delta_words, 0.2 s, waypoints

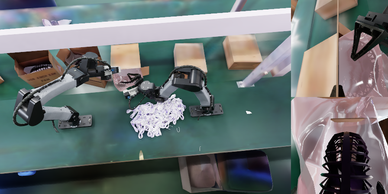R -104 963 520, -73 23 65, -8 -96 25, 92. L -175 856 530, 72 55 42, 8 54 -84, 2. Camera 1048, -1 92 39, 100 1 0

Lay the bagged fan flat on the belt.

R left 12 up 1 away 7 tipleft 2 open 1 L right 0 close 2
